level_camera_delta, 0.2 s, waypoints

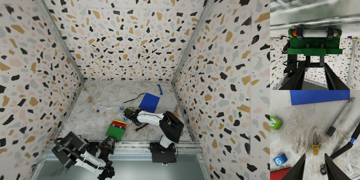R 55 834 337, 14 94 32, 87 4 -49, 48. L -147 785 179, 23 31 92, -97 2 24, 47. Camera 872, 3 76 64, 100 -4 0

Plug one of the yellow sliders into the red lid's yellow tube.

R506521508499500497500 L501499499500500500455
